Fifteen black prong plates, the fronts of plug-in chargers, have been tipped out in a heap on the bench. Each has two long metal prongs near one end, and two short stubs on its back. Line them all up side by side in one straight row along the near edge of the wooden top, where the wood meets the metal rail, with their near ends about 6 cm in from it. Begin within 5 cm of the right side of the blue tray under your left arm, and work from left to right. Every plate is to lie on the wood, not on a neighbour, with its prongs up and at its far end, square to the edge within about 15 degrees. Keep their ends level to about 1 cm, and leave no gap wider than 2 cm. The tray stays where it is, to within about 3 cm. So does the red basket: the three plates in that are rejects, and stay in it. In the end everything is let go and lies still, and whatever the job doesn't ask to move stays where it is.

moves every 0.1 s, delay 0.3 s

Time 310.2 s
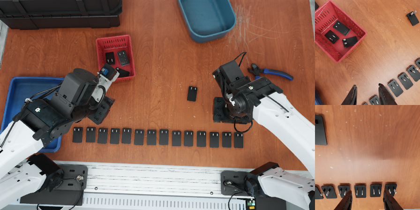C574 R552698299501600506600499495046 L467683306533583546580501440030

R477501528503504500500
R479501526503504500500
R479500525503504500500
R480500524503504500500
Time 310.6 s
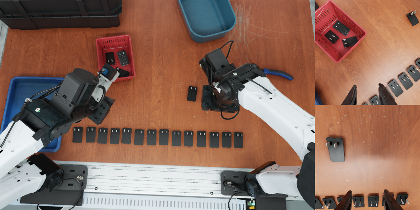C574 R545698307501600508600500491046 L467683306533583546580501440030

R481501522503504499500
R482501520502503499500
R487501515502503499500
R489501514502502499500
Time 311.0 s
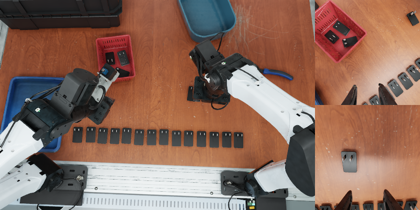C574 R539699313501600508599500489046 L467683306533583546580501440030

R491501512502502499500
R489501513
R491501510
R492501510
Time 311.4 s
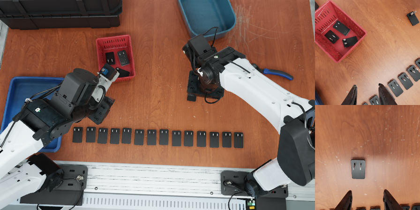C574 R536699318501600509599500487046 L467683306533583546580501440030

R492502510501502499500
R491502511
R492502509
R494501506
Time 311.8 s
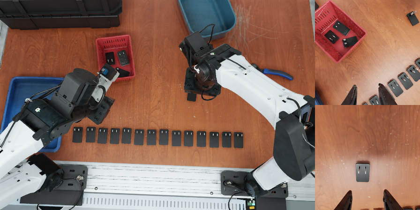C574 R534699320500600510599501487046 L467683306533583546580501440030

R496501504
R497501504
R497502503
R497502503
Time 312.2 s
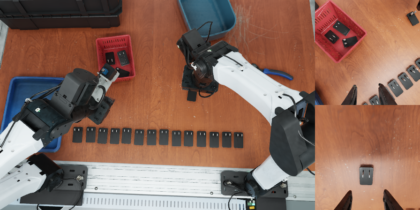C574 R532699322500600510599501486046 L467683306533583546580501440030

R498502503
R499501502
hold
hold
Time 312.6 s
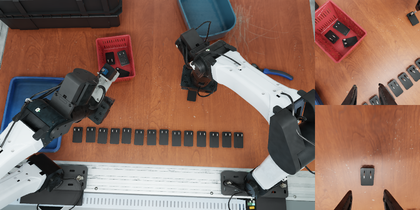C574 R532700322501600510599501486046 L467683306533583546580501440030

hold
hold
R500508501
R501516502
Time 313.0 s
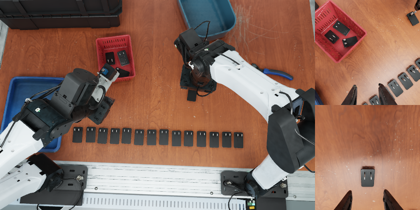C574 R531700322502599510599500485046 L467683306533583546580501440030

R501521503
R502523502500501500500
R504522501
R504519501
R504516501
R504513500
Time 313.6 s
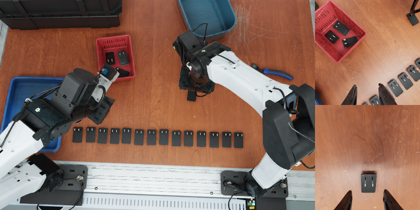C574 R531704323502600510599499485046 L467683306533583546580501440030

R504511499
R504509498
R505508497
R505507497
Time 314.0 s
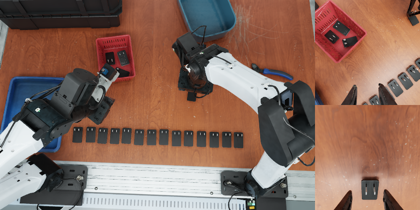C574 R531707324502599510599500485046 L467683306533583546580501440030

R506507497499500499494
R505505497499500499494
R503503499500500500489
R502501500500500500489
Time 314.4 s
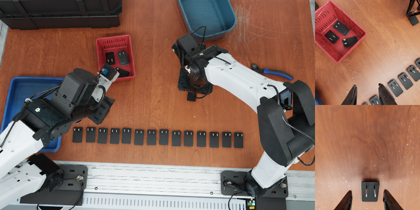C574 R531708323502599510599500485045 L467683306533583546580501440030

R500500501500500500489
R500499501500500500489
R499499501500499500489
R499499500500499500489
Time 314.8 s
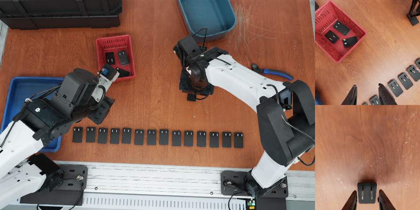C574 R532709323502600510599499485031 L467683306533583546580501440030

R499499501500499500490
R500499500500500500492
R499499500500500500493
R499499501500500500495
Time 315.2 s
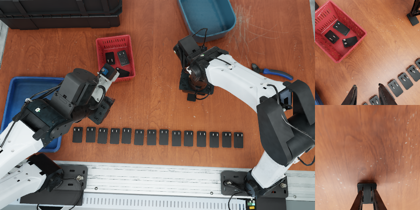C574 R532709323502599510599499485015 L467683306533583546580501440030

R499499501501500500495
R499495501501500500504
R500491500
R500482501
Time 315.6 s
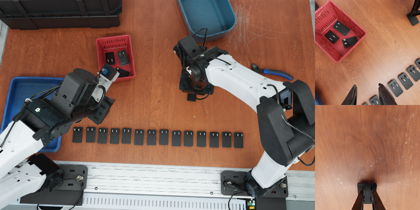C574 R532709323502599510599499485014 L467683306533583546580501440030

R500473501
R499465502
R500461501
R501468499
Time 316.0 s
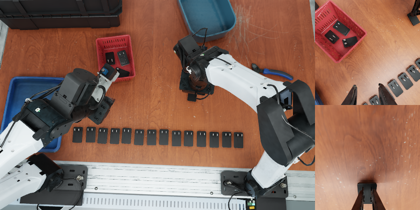C574 R532709323503600509599498485014 L467683306533583546580501440030

R502477498
R502486496
R501489497
R500488499
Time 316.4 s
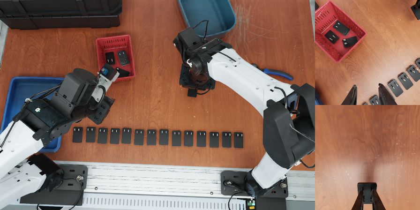C574 R531701324503599510599499485014 L467683306533583546580501440030

R500489501
R499492501
R499496502
hold
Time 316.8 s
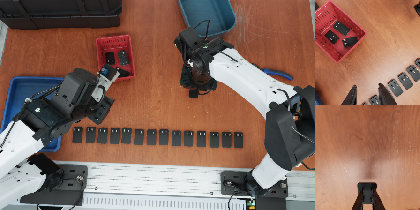C574 R532700323503600509599498485014 L467683306533583546580501440030

hold
hold
R511500491500499500500
R523501482
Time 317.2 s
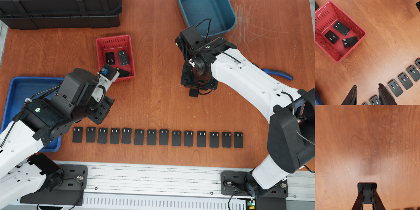C574 R532698323502599511599499485014 L467683306533583546580501440030

R529502476500498500500
R534503473499497500500
R534505473499495500500
R527507477499495500500
R527507475499495500500
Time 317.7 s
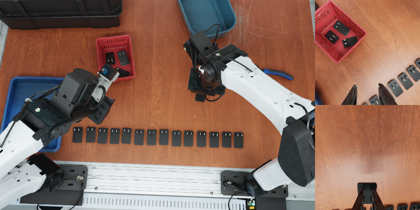C574 R538697318502599511599500485014 L467683306533583546580501440030

R527508474499494500500
R522509478498495500500
R524508477498495500500
R525508476497495501500
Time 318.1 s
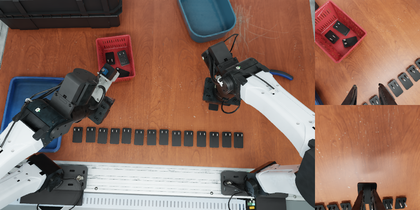C574 R548696311502599512599499487014 L467683306533583546580501440030

R530509470496495500500
R529507469497494501500
R525508469496493501500
R524509469495493501500
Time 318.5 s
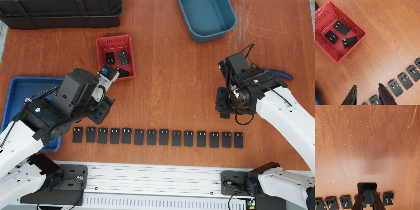C574 R557696305503599514599499488014 L467683306533583546580501440030

R522510470495493501500
R521510471495493501500
R519510472495493501500
R517510473494493501500
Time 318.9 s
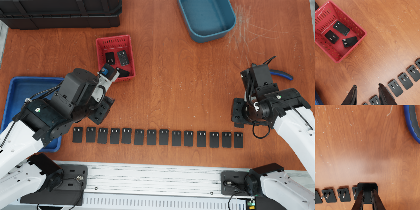C574 R567695298503599516599499489014 L467683306533583546580501440030

R515512474494493502500
R514513475494493502500
R512516477495492503500
R509517479495492503500
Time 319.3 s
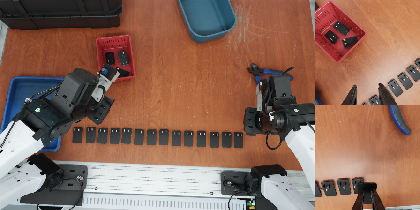C574 R575695292504599516600497491014 L467683306533583546580501440030

R504521483495492503500
R499524487496493503500
R496525492497494504500
R495523497498496504500
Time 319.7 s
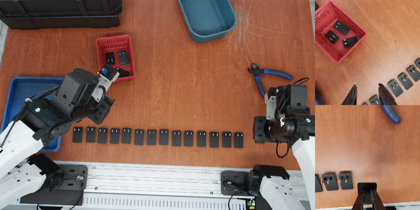C574 R581697286505599515600496492014 L467683306533583546580501440030

R494518500500496504500
R492516501500497504500
R490516499499497504500
R488516499499498504500
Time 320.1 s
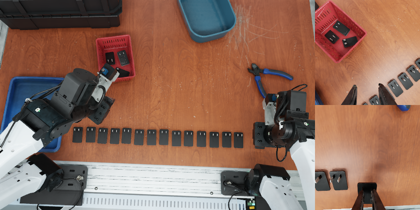C574 R582702284504599512600496496014 L467683306533583546580501440030

R487516498498498504500
R488516497498499503500
R490513497498500503500
R493512497498501503500
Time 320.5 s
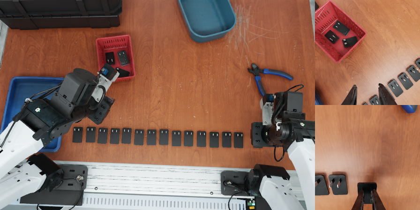C574 R581704284504599513600496498014 L467683306533583546580501440030

R494510497498501503500
R495510496498500503500
R495510495497500503500
R495510494497500503500
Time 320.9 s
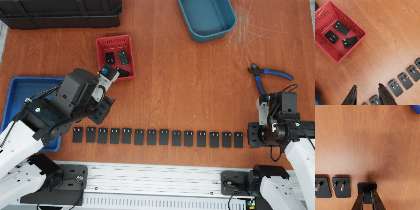C574 R579706285503599514600497498014 L467683306533583546580501440030

R495508495498500503500
R496504498
R497501500
R498500501
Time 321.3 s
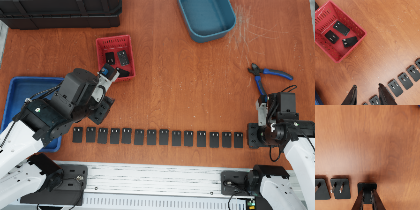C574 R579707284503599512600498498014 L467683306533583546580501440030

hold
hold
hold
hold
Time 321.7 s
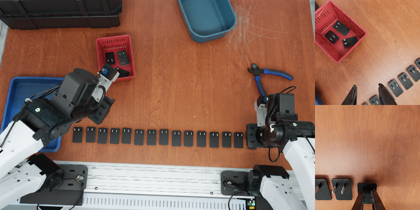C574 R578708284501599512600500498014 L467683306533583546580501440030

hold
hold
R500500499499500499514
R500500500499500499513
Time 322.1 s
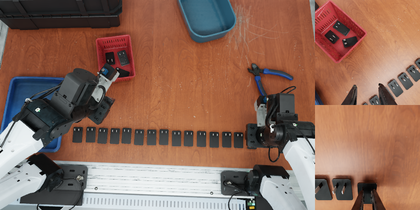C574 R578708284501599513600500498014 L467683306533583546580501440030

R501500500499500499509
hold
hold
hold
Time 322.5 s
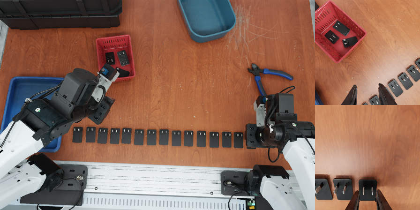C574 R578708284500599512600500498026 L467683306533583546580501440030

R501494500
R501489499
R501476499 L488492504500495500500
R501463500 L476484508499490500500
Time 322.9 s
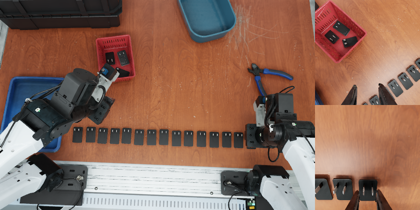C574 R578708284500599512600500498026 L467683306533583546580501440030

R504458508505501499500 L464485512498485500500
R506460514506503499500 L457490513498482501500
R506474509504502499500 L468499506497488501500
R508481518506503498500 L469504503496489501500
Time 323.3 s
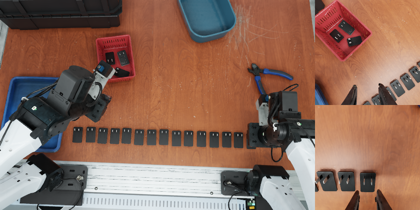C574 R578702284500599513600500498026 L464681308530582548584501446030

R511485526509504498500 L467504505497488501500
R513483537513505497500 L462504508498485501500
R514481545517505497500 L462505508498485501500
R513481546518504497500 L465505507498486500500
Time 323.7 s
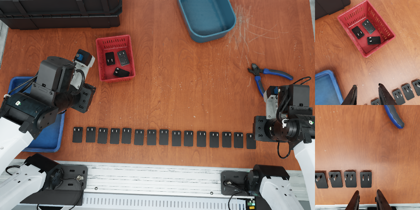C574 R579694288501598519600500495026 L452679313521583552592501461030

R514480546518504497500 L467506507498487500500
R514480545518504497500 L470507508499488500500
R513480545518503497500 L472506509499489500500
R512480542517503497500 L474505509500489500500
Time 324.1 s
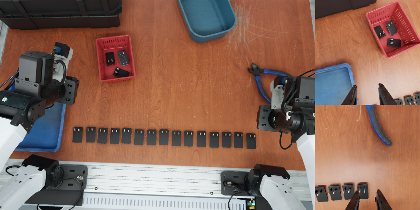C574 R582692297504596527599499490026 L440680317511583554598501478030

R512480541517503497500 L474505509501490500500
R512479540516503497500 L475503509502490499500
R512479539516504498500 L476503509502490499500
R511479537515504498500 L478504508501491499500
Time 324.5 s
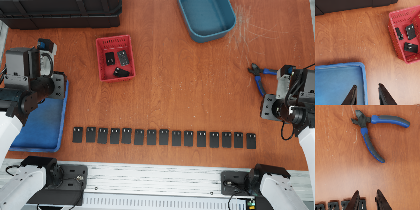C574 R585690306506592538599499486026 L431681320503584554600502492030

R511479535515504498500 L481504507501492499500
R509481529513502498500 L486503505501494499500
R508481526512502498500 L488501505501495499500
R508482525511502498500 L489502504501495499500
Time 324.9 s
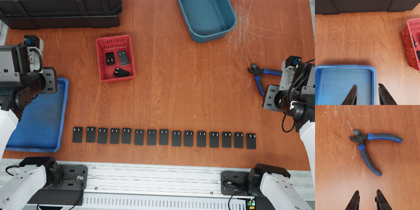C574 R588688313508589545599499484026 L423682323497583555600502503030

R507482524511502499500 L489502504501495499500
R507483522510502499500 L491501504501496499500
R506483518509502499500 L492501503501496499500
R504484516508501499500 L491501503501495499500
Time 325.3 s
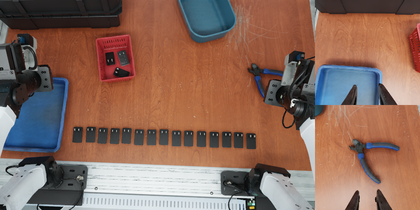C574 R589687317509586550598500482026 L419682324494583555600502508030

R504485515507501499500 L490500504501495499500
R504486514507501499500 L490500504501495499500
R503486514507501499500 L493500503501496499500
R503488511506501499500 L495498502502497499500
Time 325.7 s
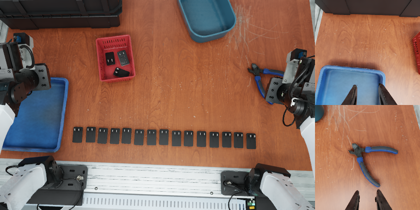C574 R590686319510585552598500481026 L417683325493583556599502511030

R502492507504500499500 L496498502502497499500
R502496503 L497499501501497499500
L497499501
L497499500
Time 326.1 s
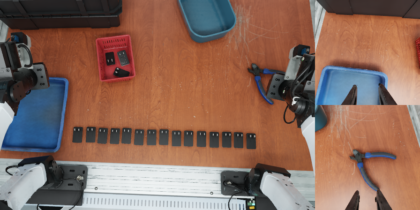C574 R590683322511582556598500481026 L416683326492583556599502513030

L498499500
hold
hold
hold
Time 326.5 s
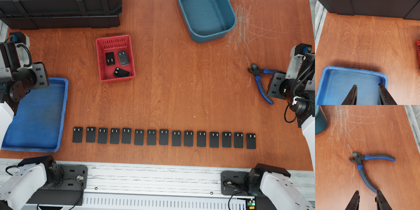C574 R591683323511581557598500480026 L415683326491582556599501514030

hold
hold
hold
hold
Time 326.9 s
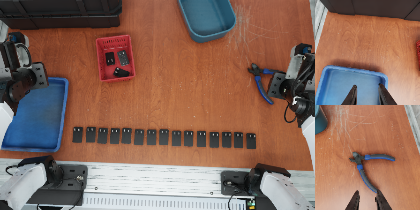C574 R591683323511581557598500480026 L415683326491582556599500515030

hold
hold
hold
hold
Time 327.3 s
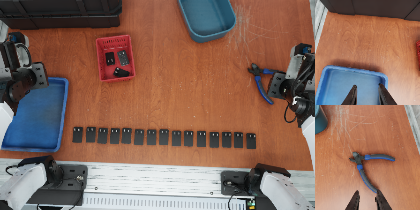C574 R591683323511581557598500481026 L415683326491582556599500515030

hold
hold
hold
hold
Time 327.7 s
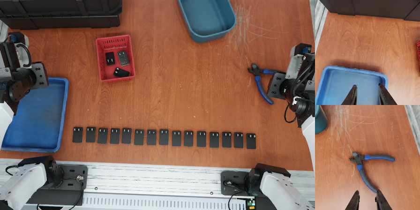C574 R591683323511581557598500481026 L415683326491582556599500515030

done
